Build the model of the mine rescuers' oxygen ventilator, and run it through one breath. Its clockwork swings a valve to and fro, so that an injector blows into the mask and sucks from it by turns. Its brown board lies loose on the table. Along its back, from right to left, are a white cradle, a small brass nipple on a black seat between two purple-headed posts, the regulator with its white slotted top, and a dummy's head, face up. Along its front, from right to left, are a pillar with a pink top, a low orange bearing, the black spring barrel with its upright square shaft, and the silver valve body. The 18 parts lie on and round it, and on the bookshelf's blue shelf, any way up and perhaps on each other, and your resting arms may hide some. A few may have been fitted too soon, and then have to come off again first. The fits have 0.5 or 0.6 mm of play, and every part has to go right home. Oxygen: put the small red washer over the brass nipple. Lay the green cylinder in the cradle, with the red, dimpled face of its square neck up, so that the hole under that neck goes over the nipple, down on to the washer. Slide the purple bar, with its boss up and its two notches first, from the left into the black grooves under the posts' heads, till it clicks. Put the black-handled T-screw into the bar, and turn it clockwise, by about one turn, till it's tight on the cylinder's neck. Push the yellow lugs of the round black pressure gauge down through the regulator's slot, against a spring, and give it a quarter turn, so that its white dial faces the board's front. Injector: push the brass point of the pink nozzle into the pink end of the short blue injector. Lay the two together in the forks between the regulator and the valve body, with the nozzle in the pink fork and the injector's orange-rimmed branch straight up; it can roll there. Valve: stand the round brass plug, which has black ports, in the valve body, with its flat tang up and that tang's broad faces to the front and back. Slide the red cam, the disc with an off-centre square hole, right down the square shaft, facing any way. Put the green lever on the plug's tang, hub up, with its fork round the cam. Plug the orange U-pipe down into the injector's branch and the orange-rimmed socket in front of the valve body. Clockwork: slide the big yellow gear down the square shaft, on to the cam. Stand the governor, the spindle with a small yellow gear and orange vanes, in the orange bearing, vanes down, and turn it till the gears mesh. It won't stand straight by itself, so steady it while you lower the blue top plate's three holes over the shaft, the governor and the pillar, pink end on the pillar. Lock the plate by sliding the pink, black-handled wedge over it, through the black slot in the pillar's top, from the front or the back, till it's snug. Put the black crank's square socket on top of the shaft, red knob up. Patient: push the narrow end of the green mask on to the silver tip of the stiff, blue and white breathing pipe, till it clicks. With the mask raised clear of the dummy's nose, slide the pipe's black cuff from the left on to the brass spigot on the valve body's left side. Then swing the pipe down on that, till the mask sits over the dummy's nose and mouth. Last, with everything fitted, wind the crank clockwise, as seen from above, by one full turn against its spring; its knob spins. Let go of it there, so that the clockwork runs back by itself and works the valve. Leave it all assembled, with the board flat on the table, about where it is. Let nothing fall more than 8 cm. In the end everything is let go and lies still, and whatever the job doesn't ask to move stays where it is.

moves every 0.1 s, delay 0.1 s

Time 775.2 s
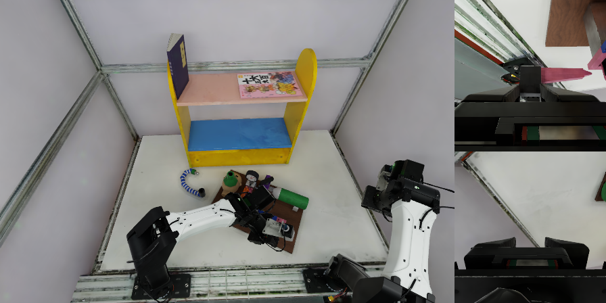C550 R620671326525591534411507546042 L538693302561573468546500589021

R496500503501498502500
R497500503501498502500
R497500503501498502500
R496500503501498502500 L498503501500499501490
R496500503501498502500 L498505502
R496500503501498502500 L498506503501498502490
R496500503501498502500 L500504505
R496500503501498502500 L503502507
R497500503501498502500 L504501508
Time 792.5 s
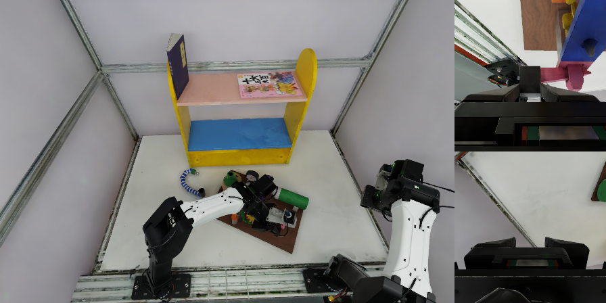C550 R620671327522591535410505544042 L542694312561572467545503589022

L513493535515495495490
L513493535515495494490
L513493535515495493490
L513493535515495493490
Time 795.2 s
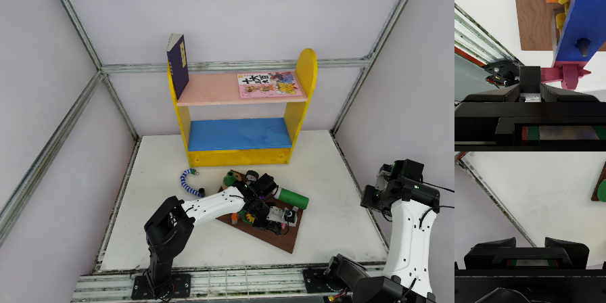C550 R620671327522591535410505544042 L543694313560573467545503589021

L514487540512494494490
L514487540516492491490
L514487540519492489490
L514488540521491488490
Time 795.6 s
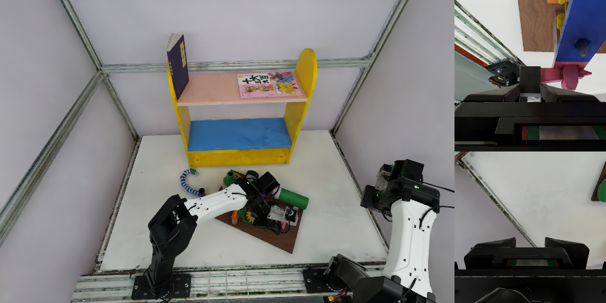C550 R620671327522591535410505544042 L543694313558574466546505589022

L514488540519491489490
L514487540517492491490
L514486539514492493490
L514486539512492493490
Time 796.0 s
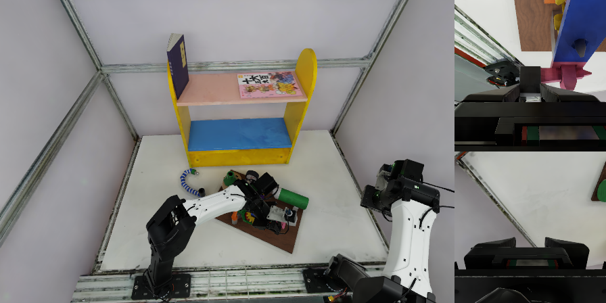C550 R620671327522591535410505544042 L543694313560573467546503589022

L514486539514492492490
L513486538516492491490
L514487538516492491490
L513487539516492491490
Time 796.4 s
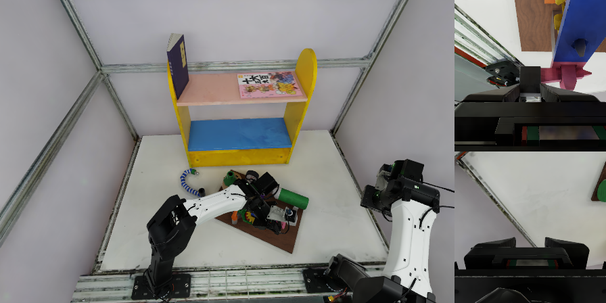C550 R620671327522591535410505544042 L543694313559573467546503589021

L513487539516492491490
L513487538516492491490
L513487539516492491490
L513487539516492491490
L513487539516492491490
L513487538516492491490
L513487539516492491490
L513487538516492491490
L510490528512494493490
L506494518508496496490
L502497508505498498490
L498500499501499500490
L498500500502499500514
L498500501502499500511
L498500501502499500508
hold
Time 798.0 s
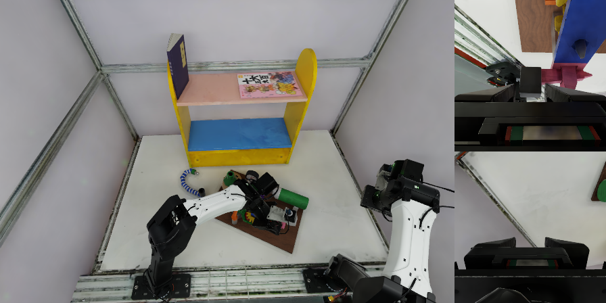C550 R620671327522591535410505544042 L543694313559573467546503589032

hold
hold
L499498501
L499498501
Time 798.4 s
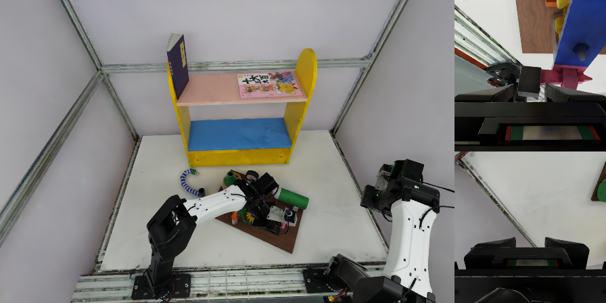C550 R620671327522591535410505544042 L543695313559574467546503589032

L496493503
L492489505
L484479508
L477469511
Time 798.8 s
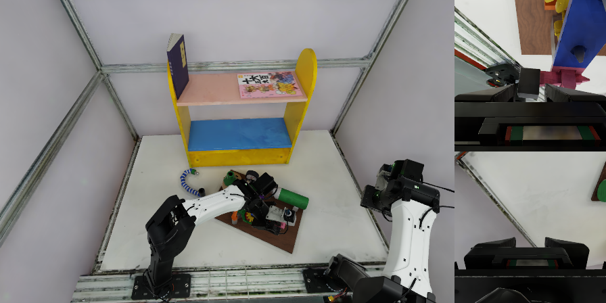C550 R620671327522591535410505544042 L540695314558575468544504590032

L470465511503499500515
L467463508505498501515
L450471504509496508509
L434479502512495514500
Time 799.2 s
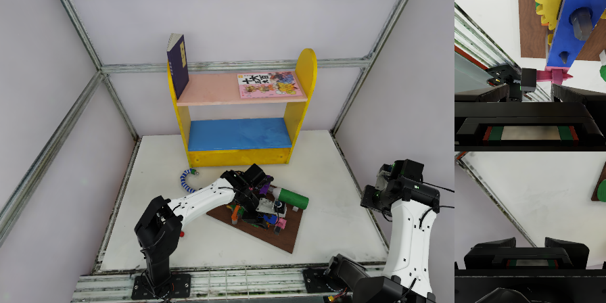C550 R620671327522591535410505544042 L530686319558577474539502592046

L419491500513494520500
L412501499513494525500
L411509498512495528500
L411512497511496529500
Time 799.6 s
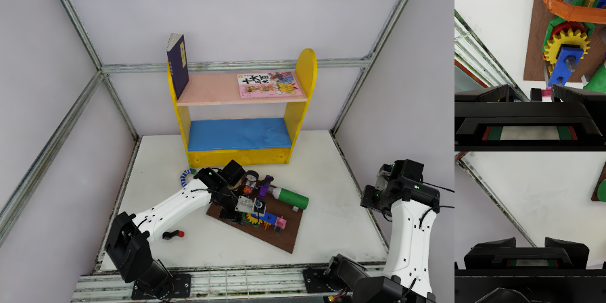C550 R620671327522591535410505544042 L505682319543590490531496595047

L410513497509496530500
L409513497508496530500
L410514496506495530500
L410515495504494530500
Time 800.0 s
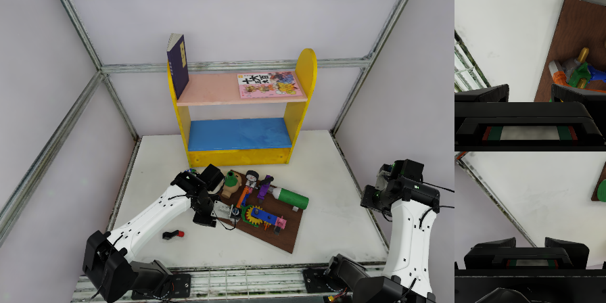C550 R620671327522591535410505544042 L479686319518598501524494597047

L411517494501490528500
L413518493500487526500
L416523493498480521500
L420527493497474517500
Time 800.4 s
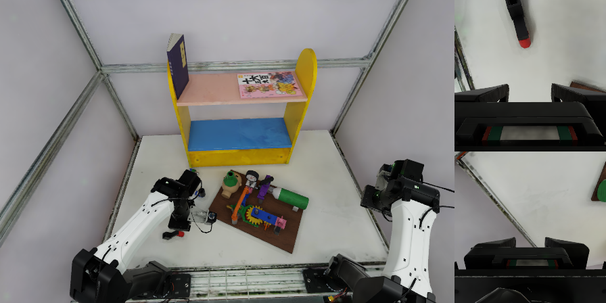C550 R620671327522591535410505544042 L451693318492600502506498600047

L444535497498478511500
L469541502500485506500
L492535506501495502500
L501527510
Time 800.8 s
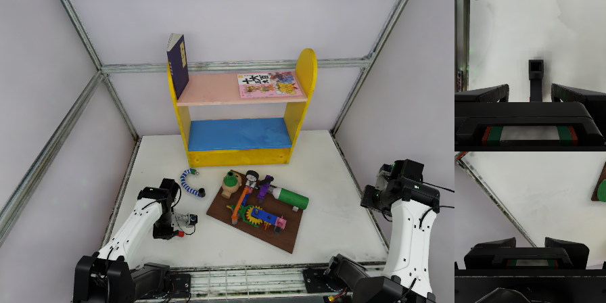C550 R620671327522591535410505544042 L437705314484599495485503599047

L503513511503499500500
L503506508
L502502504
hold
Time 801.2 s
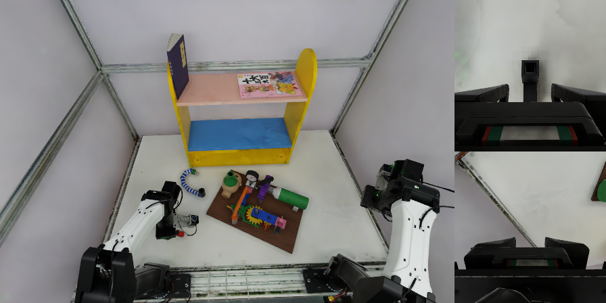C550 R620671327522591535410505544042 L437708317484599498484499599047

hold
hold
hold
hold
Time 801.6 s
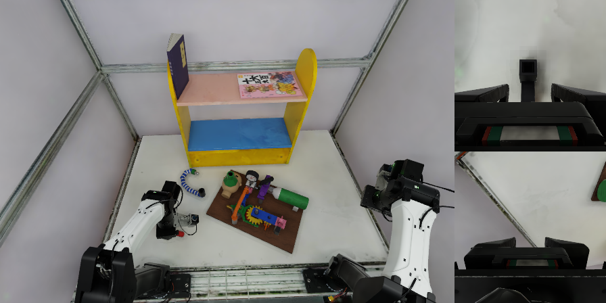C550 R620671327522591535410505544042 L437709317484599498484499599047

hold
hold
hold
hold
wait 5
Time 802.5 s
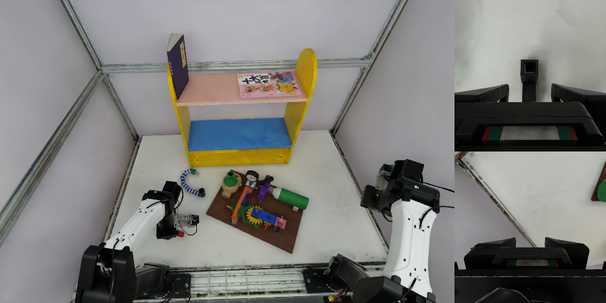C550 R620671327522591535410505544042 L437709317484599497484500599047

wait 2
L501502501
L502505501500502500500
L502508502
L502510503500503500500
L503510504501503500500
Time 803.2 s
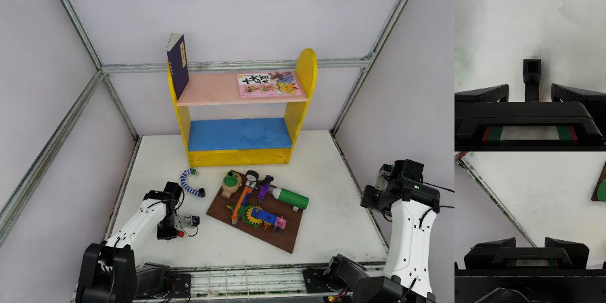C550 R620671327522591535410505544042 L438711316483598495485502599047

L504510505502504500500
L503508505502503499500
L502508506502502499500
L503509506
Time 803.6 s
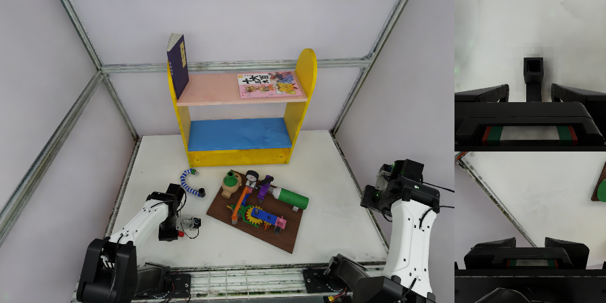C550 R620671327522591535410505544042 L439713316483598495487503599047

L503510505
L504510505
L504510505
L504509505
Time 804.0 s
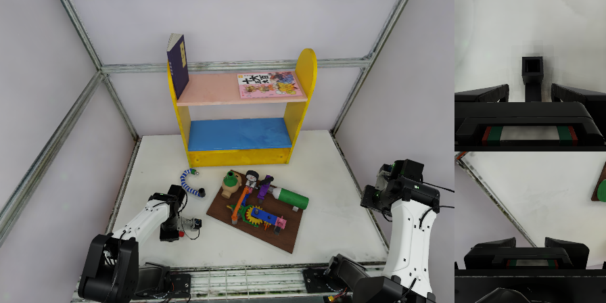C550 R620671327522591535410505544042 L439716316483598495488503599047

L503506505
L502503505
L502502505
L501502504
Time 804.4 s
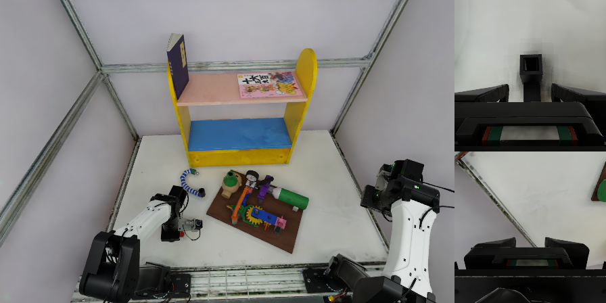C550 R620671327522591535410505544042 L439717317483598496489502599047

L501502503
L501502503
L501502503
L501502503
L501502502
L501501502
L501501502
L501501502
L501501502
L501501502
L501501502
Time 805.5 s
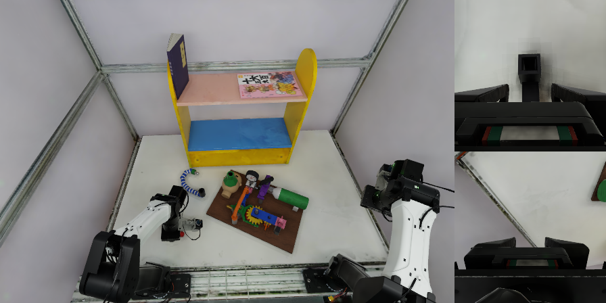C550 R620671327522591535410505544042 L440717317483598496488502599047

L501501502
hold
hold
L501501501
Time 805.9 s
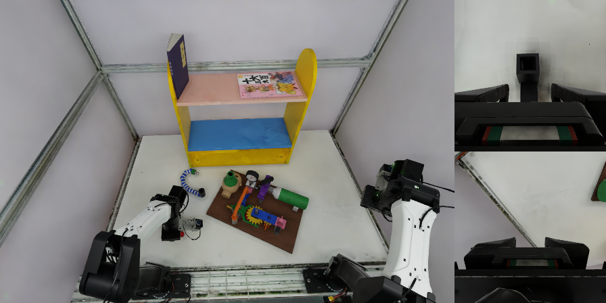C550 R620671327522591535410505544042 L440717318483599497488501599047

L501503501
L501502501501501500462
L501502500500501500462
L501501500500501500480
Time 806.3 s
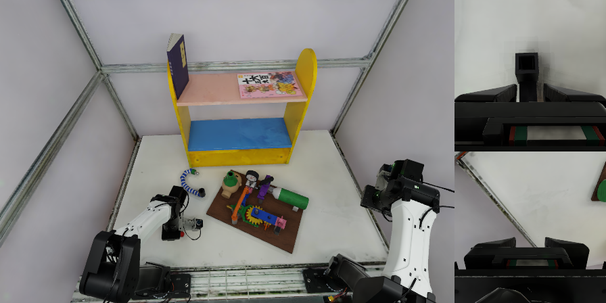C550 R620671327522591535410505544042 L440718318483599498488501599018

L500501500500500500492
L500501500500500500492
L500501500500500500492
L500500500
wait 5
L500494500
L500488500
L500475500
